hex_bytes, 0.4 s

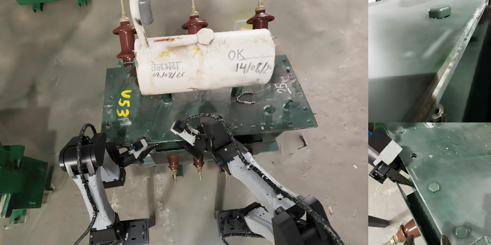R -23 731 235, -72 62 30, 41 3 91, 24. L -149 872 258, 81 22 54, 53 10 -84, 17. Camera 803, -1 92 38, 100 1 0

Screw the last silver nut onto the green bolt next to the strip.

85B91A82D7965DD8DCBD9804800800800800800D05
